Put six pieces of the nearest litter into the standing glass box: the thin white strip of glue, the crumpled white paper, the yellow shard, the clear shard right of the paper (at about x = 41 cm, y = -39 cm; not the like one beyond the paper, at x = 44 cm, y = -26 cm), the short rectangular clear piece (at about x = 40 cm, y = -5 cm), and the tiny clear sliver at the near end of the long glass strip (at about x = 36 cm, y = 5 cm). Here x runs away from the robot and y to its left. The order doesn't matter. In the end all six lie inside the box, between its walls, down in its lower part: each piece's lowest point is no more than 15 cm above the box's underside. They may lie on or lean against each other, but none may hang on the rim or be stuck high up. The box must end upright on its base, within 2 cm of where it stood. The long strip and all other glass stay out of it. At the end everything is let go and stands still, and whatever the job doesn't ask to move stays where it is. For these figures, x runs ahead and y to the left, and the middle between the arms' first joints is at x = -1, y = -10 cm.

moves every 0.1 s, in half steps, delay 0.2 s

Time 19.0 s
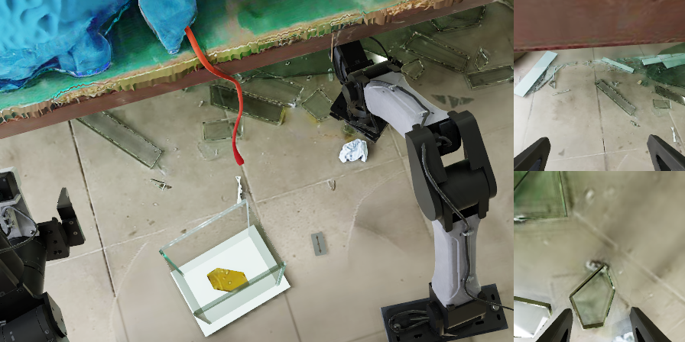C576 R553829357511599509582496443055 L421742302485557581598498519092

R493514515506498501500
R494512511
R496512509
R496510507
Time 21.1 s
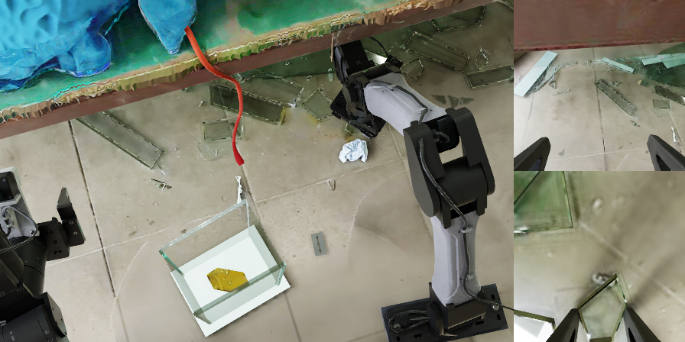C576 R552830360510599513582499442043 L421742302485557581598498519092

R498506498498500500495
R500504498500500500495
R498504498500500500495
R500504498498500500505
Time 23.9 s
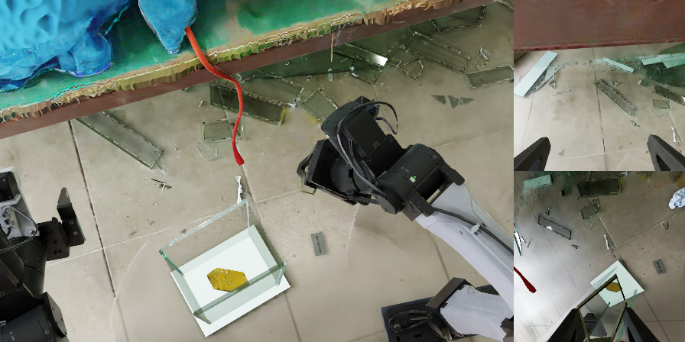C576 R519757312452585521583552477042 L421742302485557581598498519092

R412378385480470528500
R408404386479468522500
R414444396477472511500
R420468407478472506500
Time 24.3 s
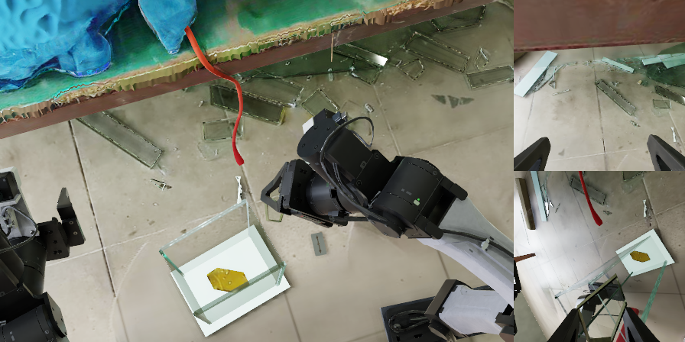C576 R503740297440580507579560488042 L421742302485557581598498519092

R432502424479476493500
R438524436482476488500
R458536448490482481500
R475540456496484479500
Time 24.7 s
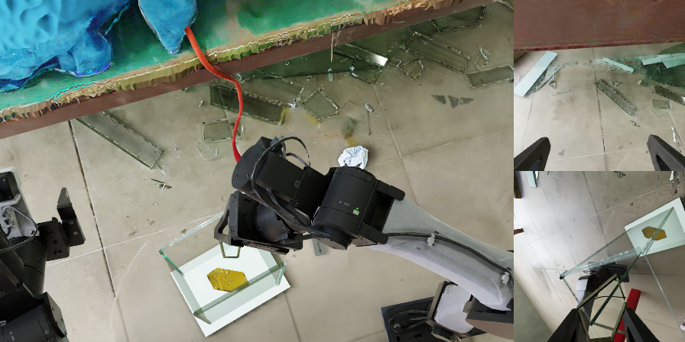C576 R488746287447584491585552493042 L421742302485557581598498519092

R488518471499490485500
R495498485499496494500
R501476494
R504462493501498506500
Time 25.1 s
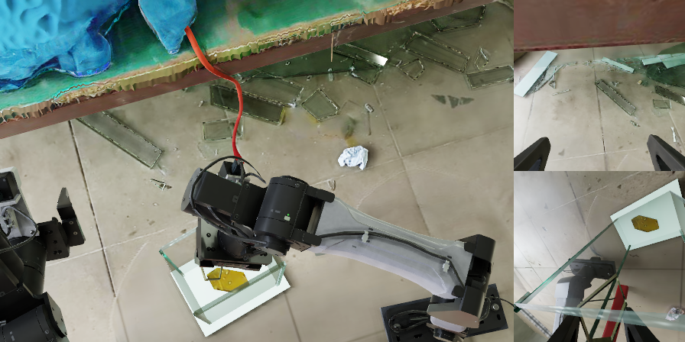C576 R484758282461591485592539497042 L421742302485557581598498519092

R504458491502498509500
R504458491502498511500
R506462491500498508500
R506462489500498508500
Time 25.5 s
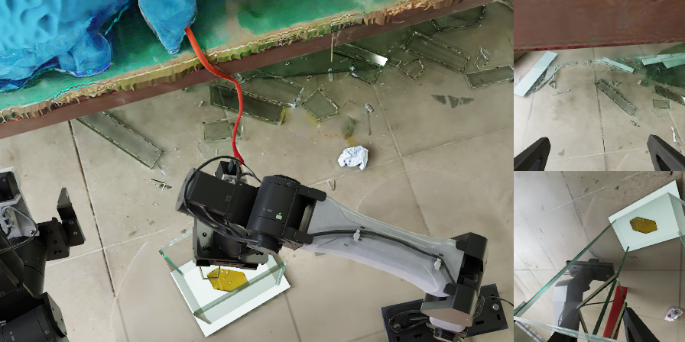C576 R483758282462591485592538497042 L421742302485557581598498519092

R504462491500498508500
R504470491500498508500
R506478491499498506500
R506484493
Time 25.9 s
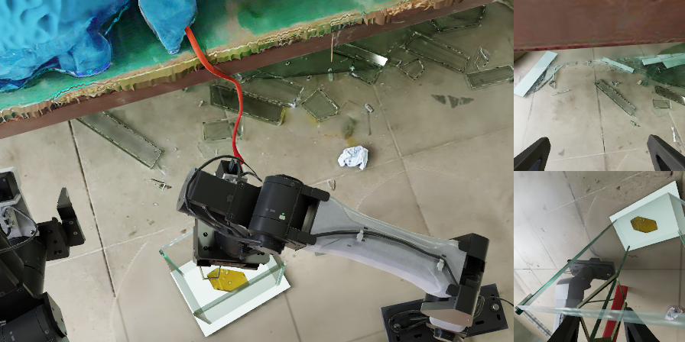C576 R483756282461591485592540497042 L421742302485557581598498519092

R505484495
R503486497
R501490496
R498496498
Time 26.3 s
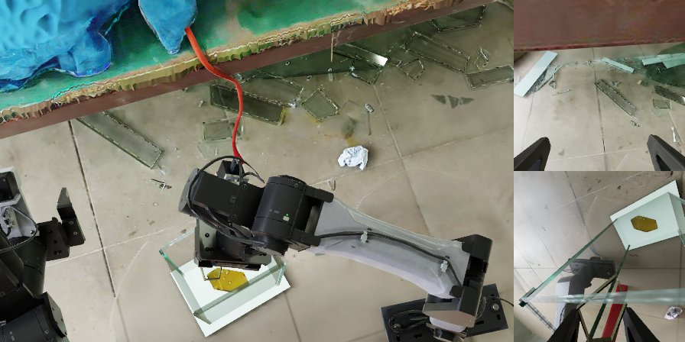C576 R484754282460590486591541498042 L421742302485557581598498519092

hold
hold
hold
hold
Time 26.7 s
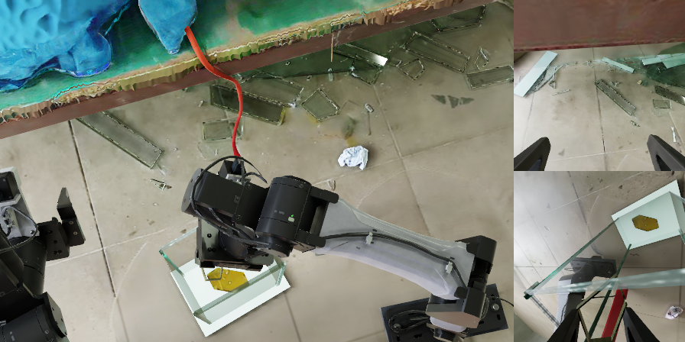C576 R484753281459590485591541498042 L421742302485557581598498519092

hold
R498500502500500500515
R498500502500500500515
R500502502500500500510
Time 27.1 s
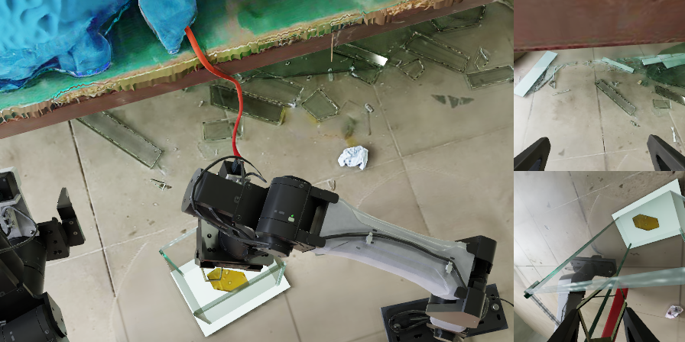C576 R484753281459590485591541498047 L421742302485557581598498519092

R500504502
R504494501502500502500
R508482500503498507500
R505452507500488520500
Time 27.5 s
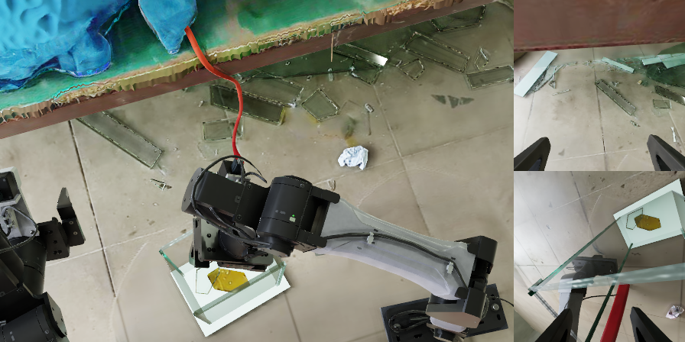C576 R484753281458590485591542498056 L421742302485557581598498519092

R501424515499478533500
R515406528508468539500
R535400538520462539500
R565422538532456531500
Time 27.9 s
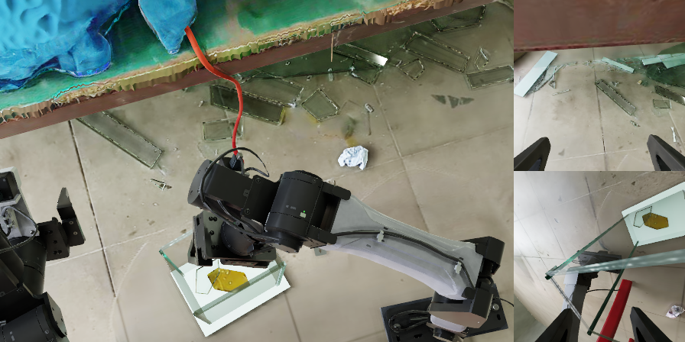C576 R484744283449584482585553504056 L421742302485557581598498519092

R585442541540454525500
R600484548546450516500
R608520552549448508500
R607568554549446498500
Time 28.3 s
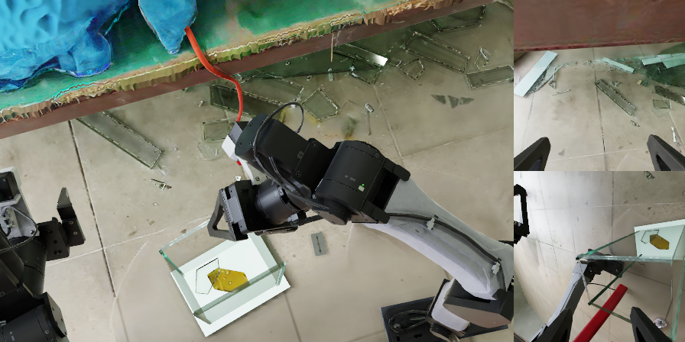C576 R495732292438578486572563529056 L421742302485557581598498519092

R601590554550444496500
R591608554550440494500
R582614558554438497500
R571624560556436498500
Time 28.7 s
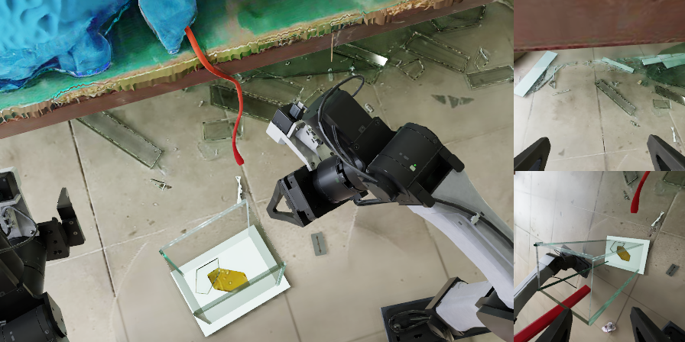C576 R515745301445583489566551555056 L421742302485557581598498519092

R566630563558434496500
R561636570557434494500
R561640578559434490500
R559642586556434487500
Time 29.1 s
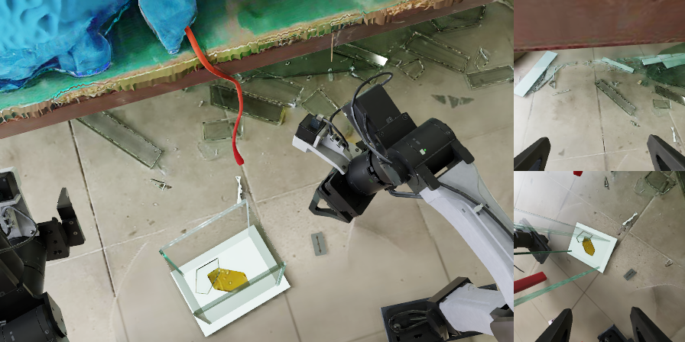C576 R528766307451587491549536580056 L421742302485557581598498519092

R560644593553432483500
R555644606544430477500
R555650614535428471500
R554648620527428467500
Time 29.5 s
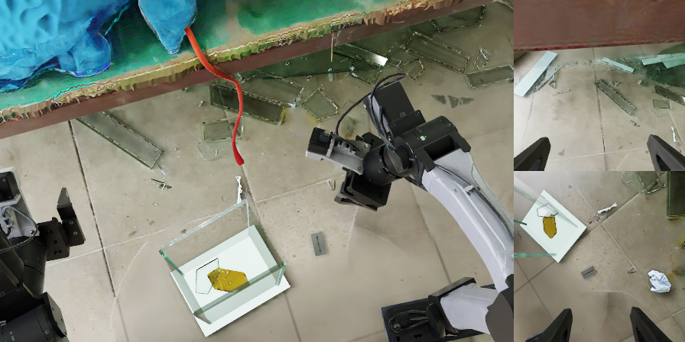C576 R538787319459591497524514596056 L421742302485557581598498519092

R554640622524428466500
R543618614521436470500
R534602599518446475500
R526580561512464482500
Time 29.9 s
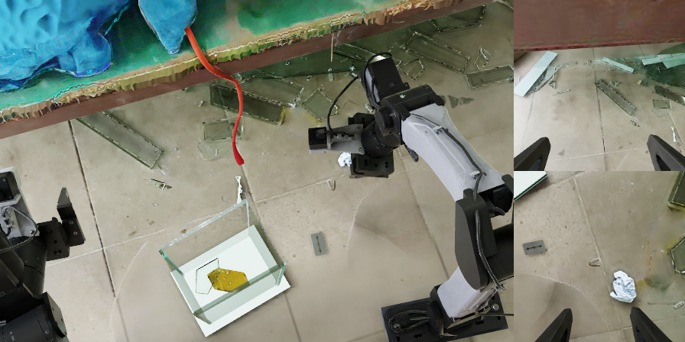C576 R544809336475597493493505600056 L421742302485557581598498519092

R520566531505478487500
R518544512502490490500
R515532505499496494500
R515528499497498493500
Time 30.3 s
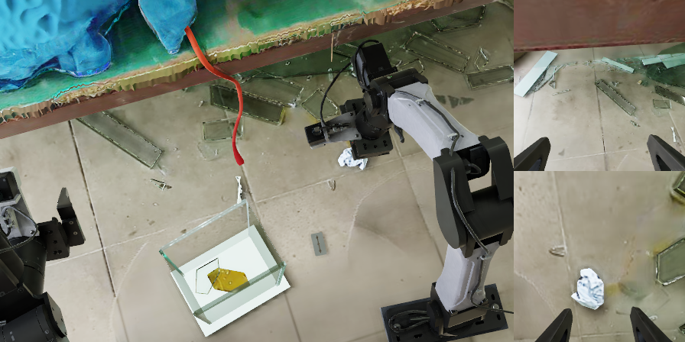C576 R545817344481598496478500597056 L421742302485557581598498519092

R513528497495500495500
R513528495495500495500
R514528493495502495500
R514524493495502495500
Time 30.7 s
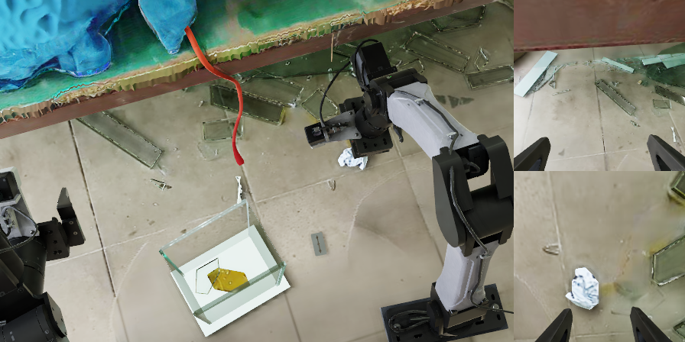C576 R545817344481598497477498597056 L421742302485557581598498519092

R512518492495502495500
R508512490
R504508489
R502504490
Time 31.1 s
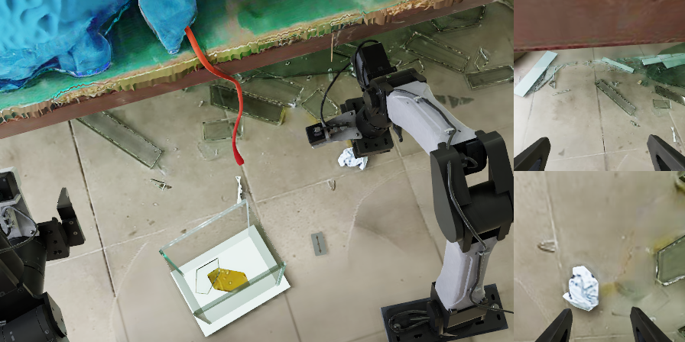C576 R547820345483598496477500597056 L421742302485557581598498519092

R501502494
hold
hold
R503510488500500500513
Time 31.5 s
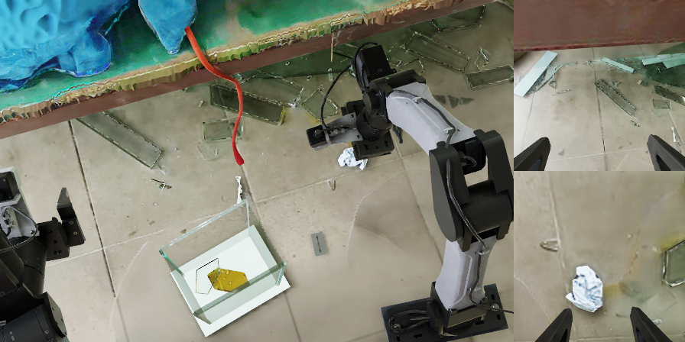C576 R547820344484599495477501597056 L421742302485557581598498519092

R502518480500500500513
R503526474500500500507
R500520482
R497524495507498504500
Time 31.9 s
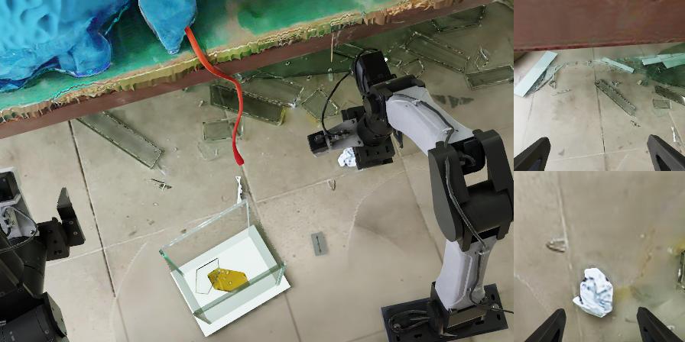C576 R549824339485598492477504597068 L421742302485557581598498519092

R493528505509498504500
R491522512509498504500
R491518514507498504500
R492514510
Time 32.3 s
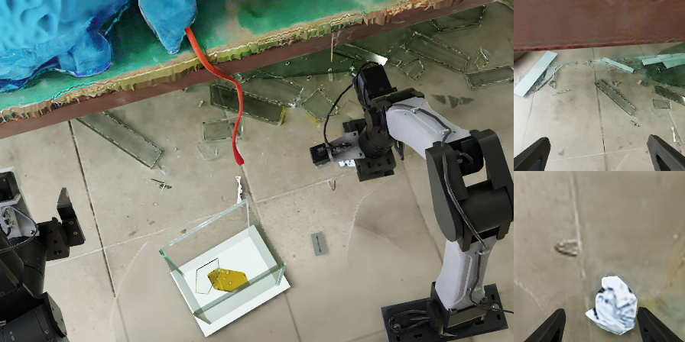C576 R549829337484599493477503597069 L421742302485557581598498519092

R492510507
R493506505
R493506505
R493506505
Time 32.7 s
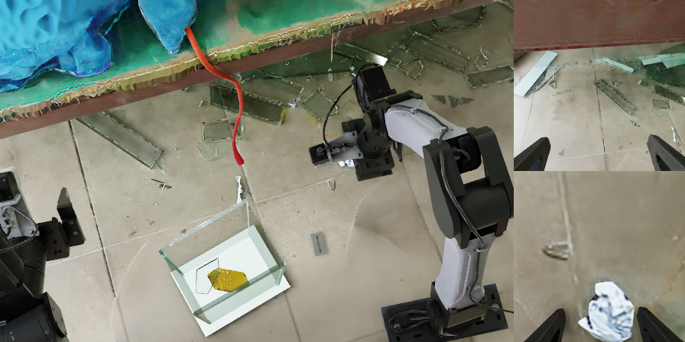C576 R549830338484599494477502597069 L421742302485557581598498519092

R495506503
R495506503
R495506503
R493506503
R496506501
R498506500
R498506500
R498506500
R496506499
R498504500
R498504500
R498504498
R498504498
R498504498
R498506498498500500495
R498506498498500500495
R499506496498500500490
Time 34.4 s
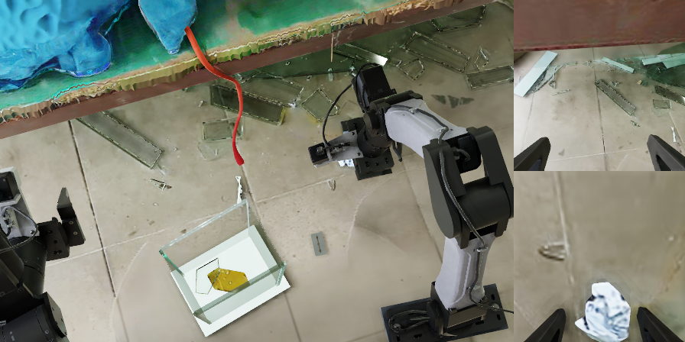C576 R549830339484599496477500597067 L421742302485557581598498519092

R499504494498500500490
R501504494498500500490
R501504494498500500490
R501504494498500500490
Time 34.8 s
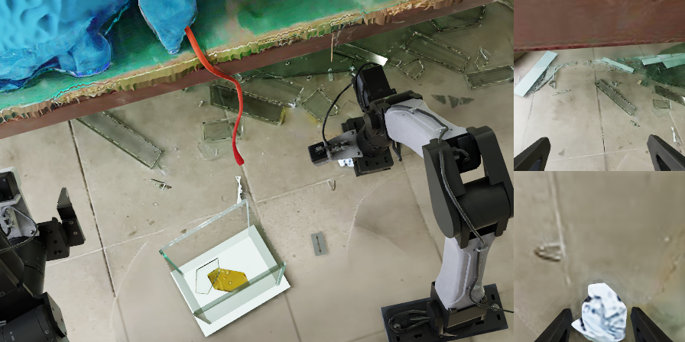C576 R548830339483598496477500597054 L421742302485557581598498519092

R501502494498500500490
R501502494498500500490
R501502494498500500490
R503502497498500500490
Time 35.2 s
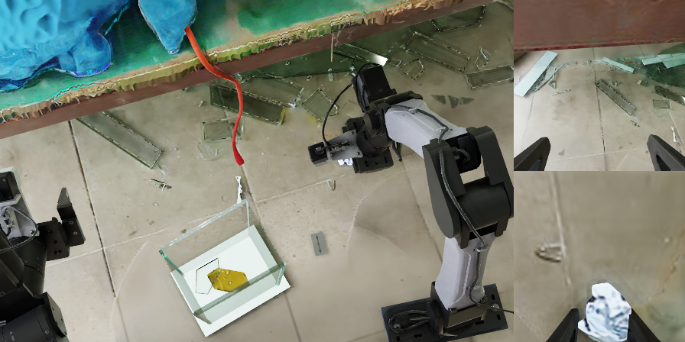C576 R548830339483598496477500597042 L421742302485557581598498519092

R503502495498500498495
R503502495498500500495
R503502497498500500495
R503502495498500500505
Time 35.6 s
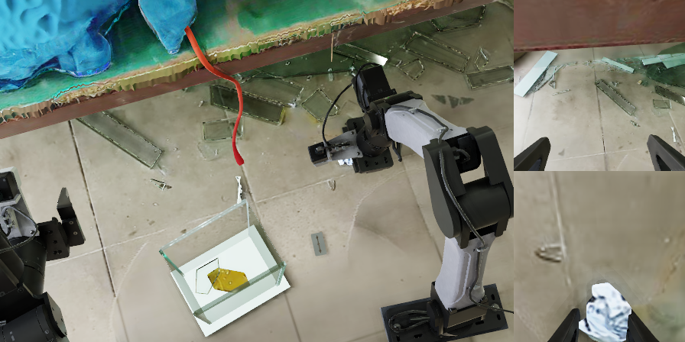C576 R548830339483598496477500597042 L421742302485557581598498519092

R503490495
R503476497
R496434483499506504500
R488390471498512510500
R472344449500524520500
R454312437504532531500
R441308420500538539500
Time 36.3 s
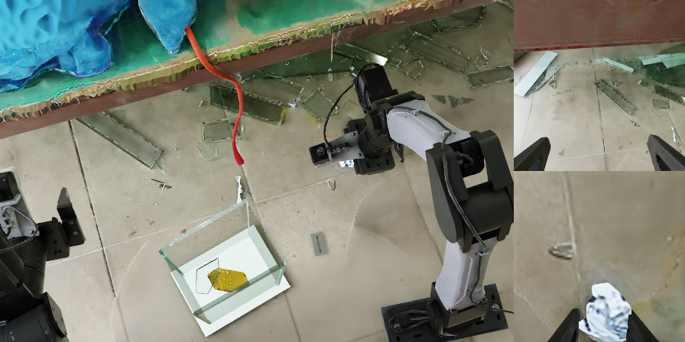C576 R548823337481598497480499598042 L421742302485557581598498519092

R438320409493542541500
R436330405487544542500
R435332404485546544500
R434328408483546543500
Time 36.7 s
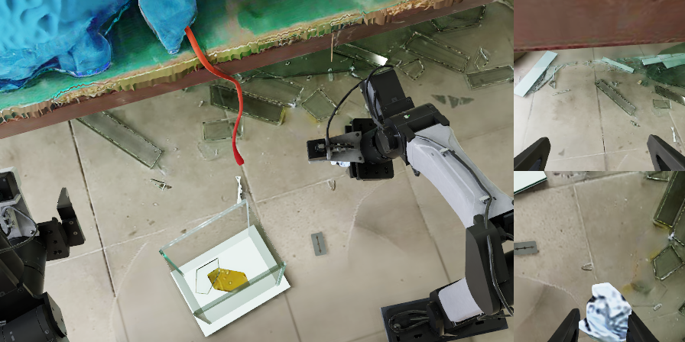C576 R539796328463593506497492600042 L421742302485557581598498519092

R432320416482546545500
R430310424482546545500
R430306426482546547500
R428310423480546547500
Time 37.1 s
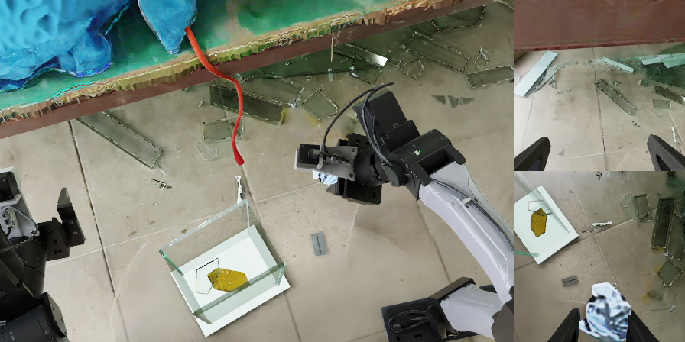C576 R528775315449586508515500599042 L421742302485557581598498519092

R429314419478544546500
R424324416474544546500
R423330418474546544500
R418358423472546535500
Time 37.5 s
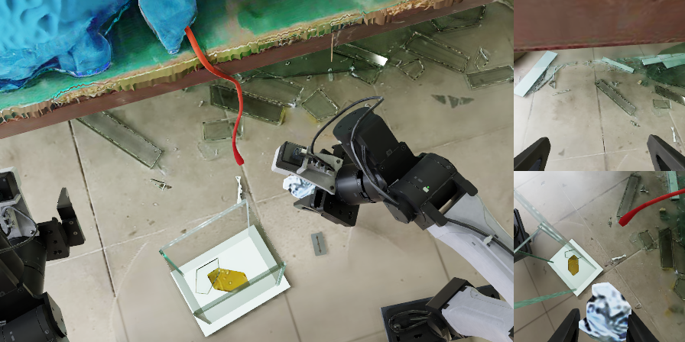C576 R513753303435576508528514595042 L421742302485557581598498519092

R414382433469544528500
R411430446464538515500
R412466455462532504500
R428502464468526489500
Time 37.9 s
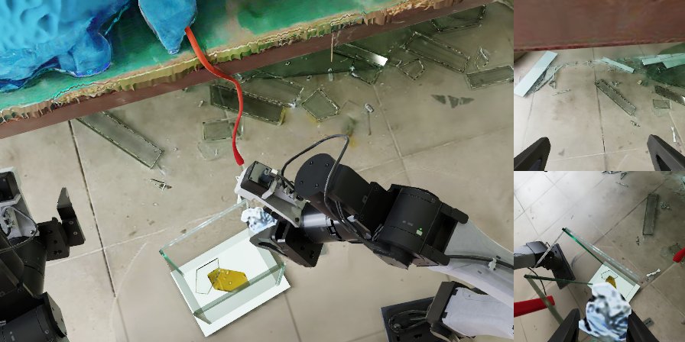C576 R496740287430572503537532587042 L421742302485557581598498519092

R442522465470520477500
R470532475480516467500
R491536484488514463500
R510522492495510464500
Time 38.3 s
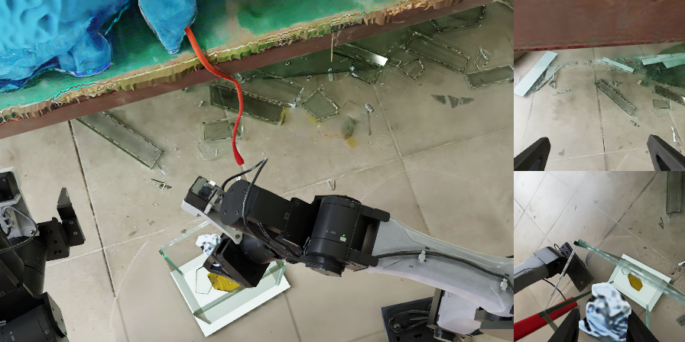C576 R483751281444582494548539578042 L421742302485557581598498519092

R521506498501510467500
R518492502505508478500
R516488503505506487500
R516480503505506495500
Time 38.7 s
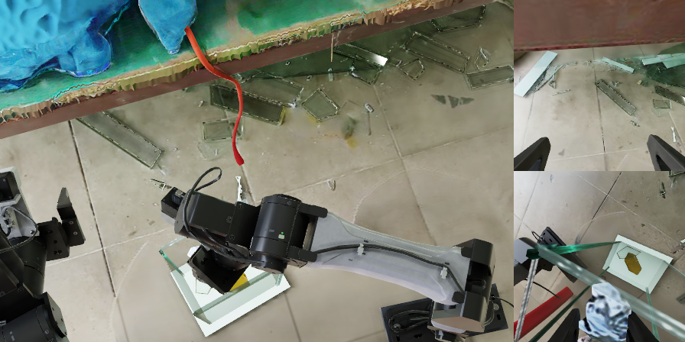C576 R482760280462592491557531576042 L421742302485557581598498519092

R511470504506506501500
R507462504505506505500
R505458505507506508500
R505458505507506508500
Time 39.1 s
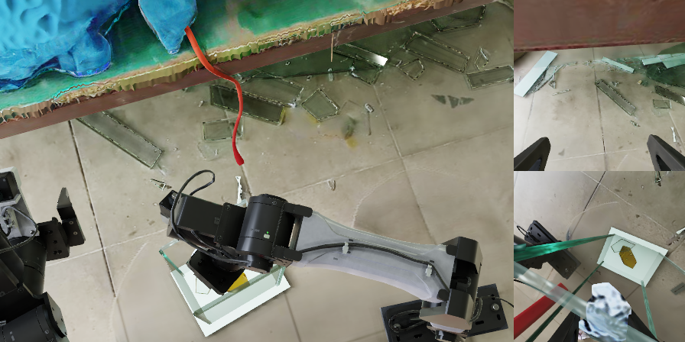C576 R483763280467594491559528576042 L421742302485557581598498519092

R505460505507506508500
R505466503505504507500
R506474501503502505500
R506480499
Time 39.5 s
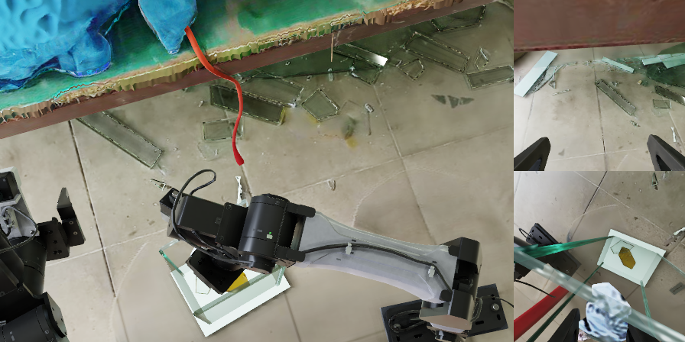C576 R483760280466594493560527575042 L421742302485557581598498519092

R504482499
R504486499
R504486499
R502488498
